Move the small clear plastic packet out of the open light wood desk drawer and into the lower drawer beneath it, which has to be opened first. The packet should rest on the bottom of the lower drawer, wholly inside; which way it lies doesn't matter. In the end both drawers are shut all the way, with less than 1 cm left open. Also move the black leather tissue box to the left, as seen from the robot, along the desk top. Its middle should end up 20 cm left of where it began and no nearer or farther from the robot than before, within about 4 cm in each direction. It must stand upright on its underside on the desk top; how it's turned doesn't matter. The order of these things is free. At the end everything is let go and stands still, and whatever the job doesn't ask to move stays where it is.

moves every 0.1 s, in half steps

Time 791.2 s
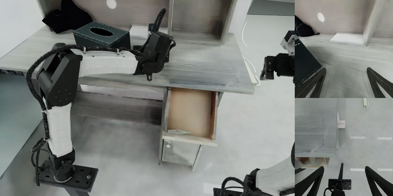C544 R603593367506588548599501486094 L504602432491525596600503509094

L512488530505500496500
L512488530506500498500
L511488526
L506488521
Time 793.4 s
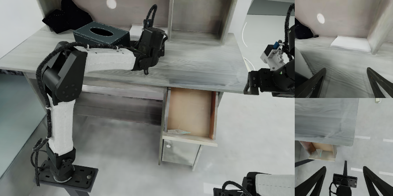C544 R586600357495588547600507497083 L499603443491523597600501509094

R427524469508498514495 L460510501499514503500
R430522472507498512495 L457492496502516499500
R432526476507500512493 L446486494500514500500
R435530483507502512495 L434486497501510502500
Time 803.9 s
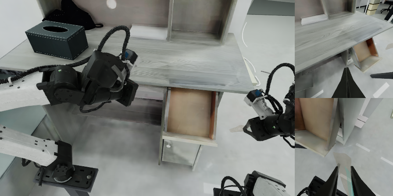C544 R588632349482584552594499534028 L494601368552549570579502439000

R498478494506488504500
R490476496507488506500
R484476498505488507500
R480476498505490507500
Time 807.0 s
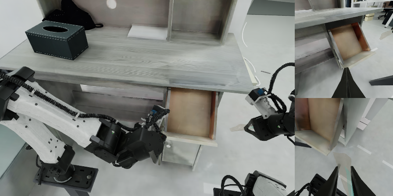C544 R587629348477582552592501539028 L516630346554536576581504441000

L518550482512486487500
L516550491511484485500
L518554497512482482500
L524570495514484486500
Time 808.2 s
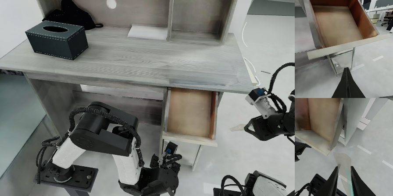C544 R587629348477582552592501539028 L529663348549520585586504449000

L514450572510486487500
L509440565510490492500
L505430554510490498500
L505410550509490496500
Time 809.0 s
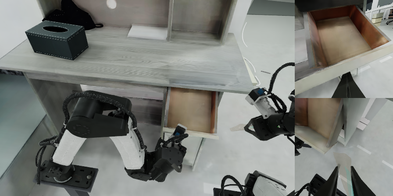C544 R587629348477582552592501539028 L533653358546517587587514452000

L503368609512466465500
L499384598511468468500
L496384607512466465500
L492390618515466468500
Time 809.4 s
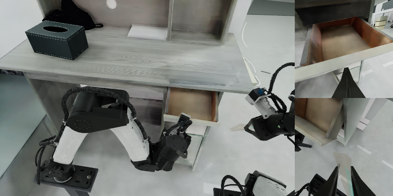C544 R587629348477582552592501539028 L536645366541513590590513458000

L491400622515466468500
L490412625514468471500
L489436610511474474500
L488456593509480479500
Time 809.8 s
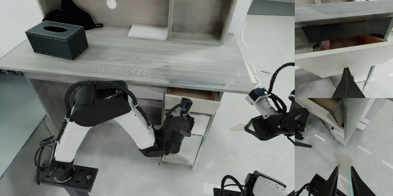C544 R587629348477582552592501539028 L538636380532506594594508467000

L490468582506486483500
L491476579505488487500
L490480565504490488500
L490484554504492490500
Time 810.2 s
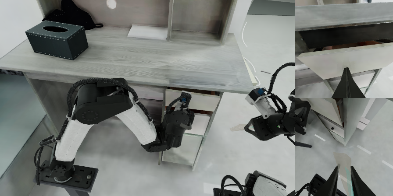C544 R587629348477582552592501539028 L538635384531505595595506469000

L490484554504490490500
L490484554504490490500
L485488526504490490500
L481492495504490490500
L476496469504490490500
L478498466503492490500
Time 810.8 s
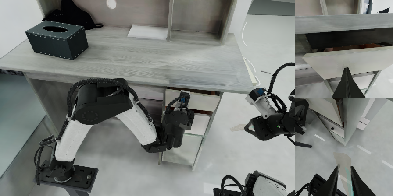C544 R587629348477582552592501539028 L537633383529502596596502471000

L477530455501496497510
L482556449498498501510
L482570449497500503507
L489594468494502507517
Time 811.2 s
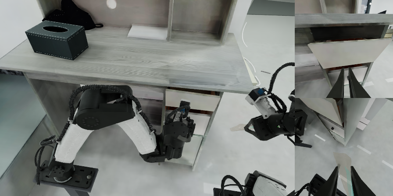C544 R587629348477582552592501539028 L538637374532502595595501468014

L493608488491504506517
L497616503491506504509
L497590503493506503500
L504586505491508499516
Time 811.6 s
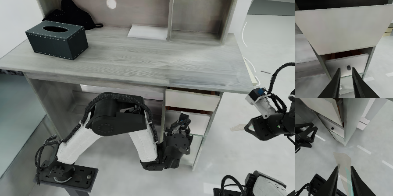C544 R587629348477582552592501539028 L538651373534507594594505466030

L513584505490512497516
L516594508490514497508
L513582510491512499500
L510568520494508496500
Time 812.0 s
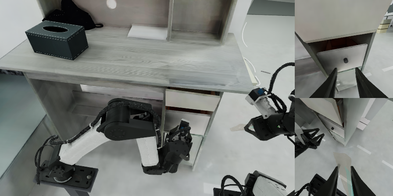C544 R587629348477582552592501539028 L540663372539511592592505461042

L511552526495504493500
L509550529498502494500
L502550525
L498544522497502497500
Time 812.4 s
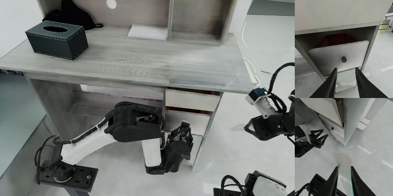C544 R587629348477582552592501539028 L543668375539511591592503460042

L497538519
L497534519
L497534519
L497538519
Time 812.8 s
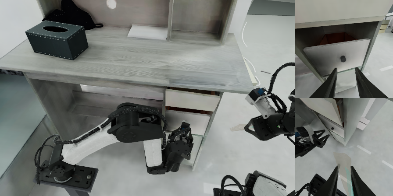C544 R587629348477582552592501539028 L544671377540511591591503459042

L494540517
L493534516
L490528513
L489522511
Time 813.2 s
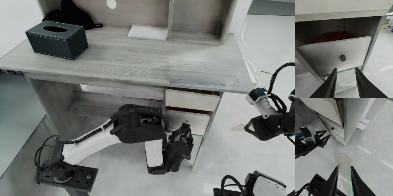C544 R587629348477582552592501539028 L545672377540511591591503459042

L489522511
L489522511
L489522511
L490520508
L493512505
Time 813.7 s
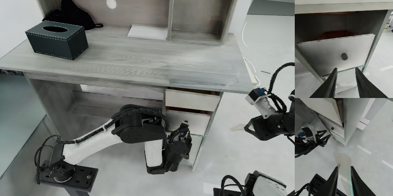C544 R587629348477582552592501539028 L543675379540512591591502459042

L498504501
hold
hold
L497502499
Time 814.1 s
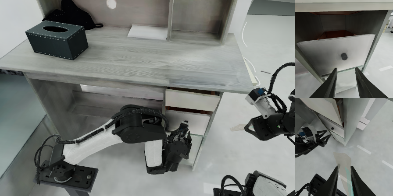C544 R587629348477582552592501539028 L544675379540512591591501459042

L496502500
L496502500
L496502500
L497502499
L496502500
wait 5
L508500525
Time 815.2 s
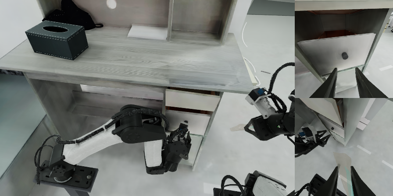C544 R587629348477582552592501539028 L543675379540512591591502459042

L515500548
L520500554
L523502547
L524508527500506506495
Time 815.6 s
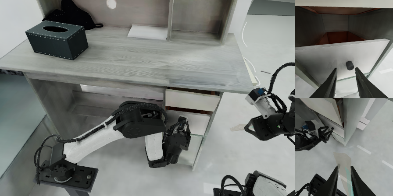C544 R587629348477582552592501539028 L544674387539511592592498461041

L526512517499508509495
L522514511500506511500
L516512508502504510500
L512512502502504510495
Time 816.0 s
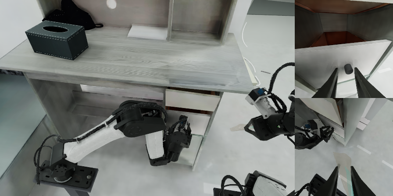C544 R587629348477582552592501539028 L546675389540511591591498460036

L511510500502502510495
L510506503501502508490
L510504503501502508490
L507506501500502506490
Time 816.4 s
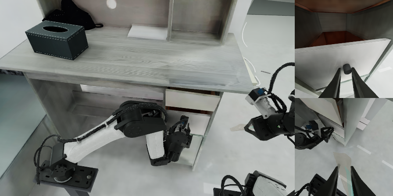C544 R587629348477582552592501539028 L547675389541511590591499459023

L503506501500500506490
L501506502500500504490
L498506501500500504490
L498506501500500504495
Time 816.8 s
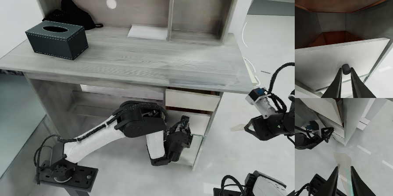C544 R587629348477582552592501539028 L547675389542512590591500458020

L498506501500498504495
R478510509501486493500 L496506484500500504495
R458518519503472486500 L494504468500500504505
R443526525504464479500 L490506439
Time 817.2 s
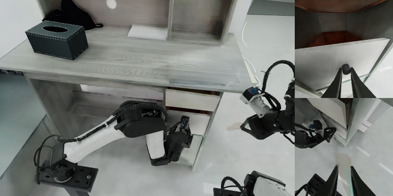C544 R582629350475582551587496549028 L547675389541512590591500458020

R449536523504468479500 L481506417
R466536518503480481500 L478506409
R473532519503484481500 L478504397
R472532522503482481500 L477502395
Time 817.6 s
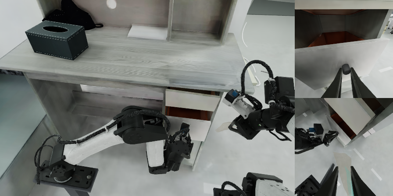C544 R575632353474583549576487563028 L545675378540510591591501459020

R470534523503482481500 L476502399
R468538522502480480500 L476502393
R467540524502480480500 L475502391
R469538524501480480500 L476502398
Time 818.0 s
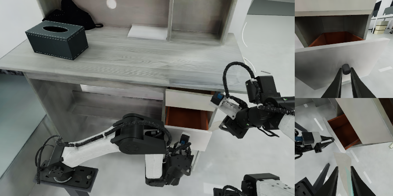C544 R568635356474584547564479574028 L543675365540510591592501460020

R470536523503480481500 L477502401
R472534522503480481500 L478500409
R475534519503480481500 L479500418
R478528515504482483500 L481500428
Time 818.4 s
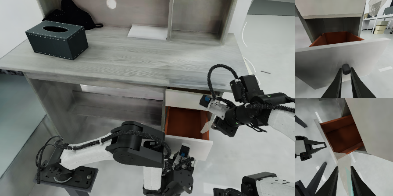C544 R562639359475586544554475580028 L541675354539510592592501461020

R489524511504490488500 L484500446
R489524509504488488500 L486500454
R489524509504488488500 L486500456
R483528507501486487500 L486500456
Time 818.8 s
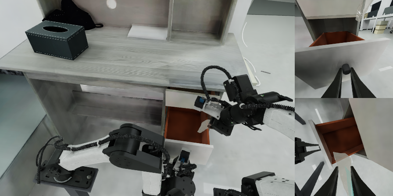C544 R559640361476586544548472583028 L540675349539510592592501461020

R485526506501488487500 L488500455
R488524507502488488500 L489500457
R488522507502488488500 L487500458
R489522509502488488500 L488500460
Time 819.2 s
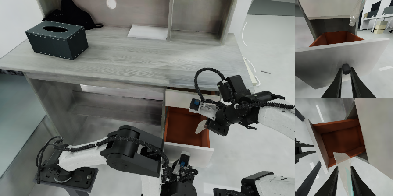C544 R557642362476587542542470586028 L540675346539510592592501461020

R490520506503490490500 L489500463
R496514506503494492500 L490500470
R500510504504496494500 L491500473
R501512502502498495500 L490500476
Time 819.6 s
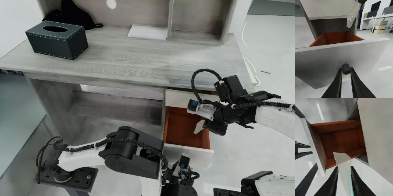C544 R556642362477587543539468586028 L540675345539511592592501461020

R500512500500498496500 L491500478
R500512500 L491500478
R501514497 L491500478
R503512497 L492500480
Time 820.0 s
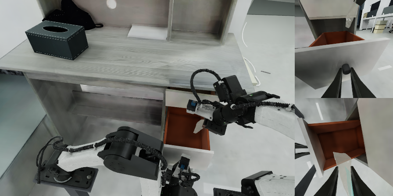C544 R556643363477587543538467586028 L539675343540511591592501460020

R502510495 L492500486
R501506497 L493500494
R499504498 L496500502
L498498505
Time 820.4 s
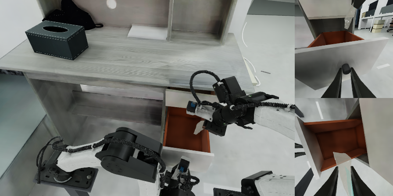C544 R556643363478588543538467587028 L539675341542512590591501458020

L498498505
L498498505
L498498505
L498498505
L498498505
L498498505
L500498504
L500498504
R492528507
R483556516
R480568519
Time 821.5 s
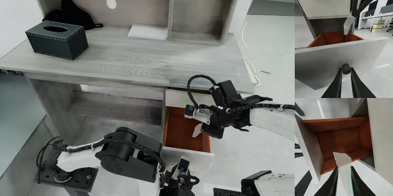C544 R555650362479589540536469588028 L539675341542512590591501458020

R475566529
R472558542510504504500
R471552544510506504500
R470556543510506504500
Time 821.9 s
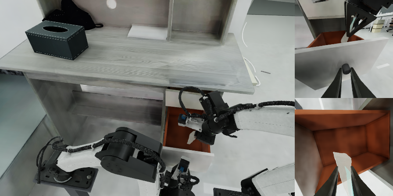C544 R551663364480590538534471589028 L539675341542512590591501458020

R469556545511506506500
R472554544511506506500
R475550540511506506500
R473542541511506506500
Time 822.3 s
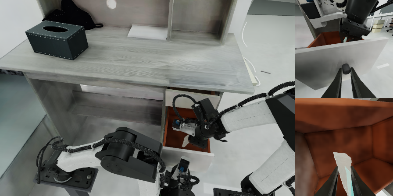C544 R548674368479590538534470589028 L539675341542512590591501458020

R473538539511506506500
R476538536509506507500
R484520530509506505500
R491510521506506504500
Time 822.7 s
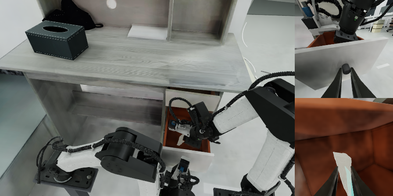C544 R544679372477587543535467587028 L539675341542512590591501458020

R500508506500506500523
R504510500497504499523
R504508500497504499514
R503504501
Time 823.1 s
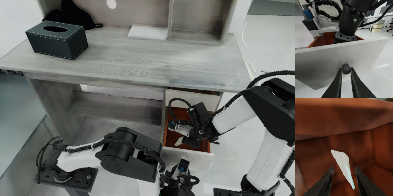C544 R544680372477588543536467587050 L539675341542512590591501458020

hold
hold
R513460490
R526420479
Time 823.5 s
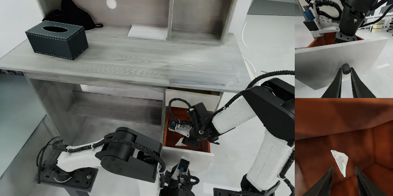C544 R545679372478588542537467587050 L539675341542512590591501458020

R537382468
R545364462
R551376449494498496500
R548382444487496495500
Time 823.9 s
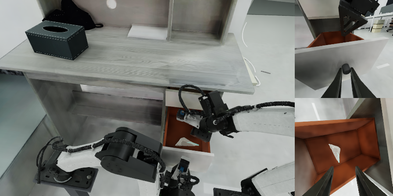C544 R551658369478585548540463584050 L539675341542512590591501458020

R545380441488494496500
R544378439488492496500
R530420447488492498500
R514460455487490499500
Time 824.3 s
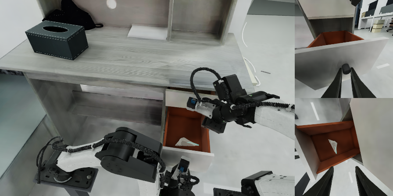C544 R557641365480586548541463584050 L539675341542512590591501458020

R505494464487490499500
R500494474492492501500
R498486486497492503500
R496484491499492503500
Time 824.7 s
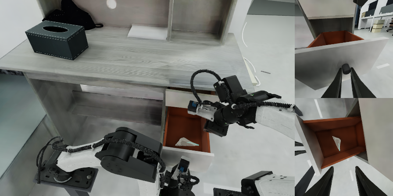C544 R558642361480589542538467586050 L539675341542512590591501458020

R496482495502494504500
R494482500503496503500
R496484502
R499492503
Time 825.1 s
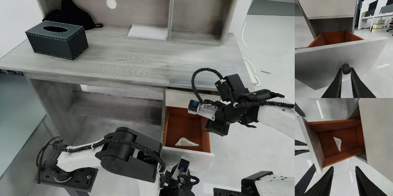C544 R557640361478588542537467587050 L539675341542512590591501458020

hold
hold
hold
R515484490495510509500 L503500529502496499531
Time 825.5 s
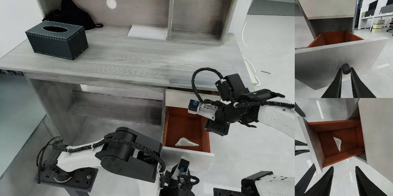C544 R557640361478588542537468587050 L539676341542512590591503458026

R530470479490518517500 L507500560502494499531
R528468478490518517500 L514498557500494494518
R521472472488516518500 L523498577497494486500
R517482467482514518500 L529500583496496484500
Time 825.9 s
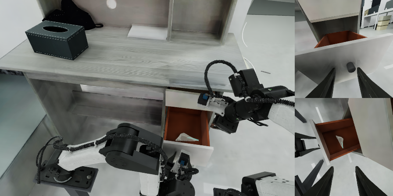C544 R562634359475587543547472584050 L537675350536511593592510463050

R522480465480518519500 L537500591495500483500
R517484472484514515500 L539498570494502481500
R513482469483514518500 L542496571494504481500
R516480465482516520500 L543496575496504480500
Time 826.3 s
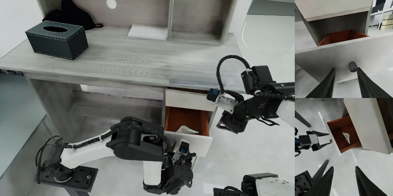C544 R567630356473588540556481580050 L538676361532511594594511467050

R522474465481518523500 L544496586496504480500
R525468460480520525500 L546496598497502477500
R525466455479520528500 L547494600498504479500
R516476459481512523500 L543494575498506479500
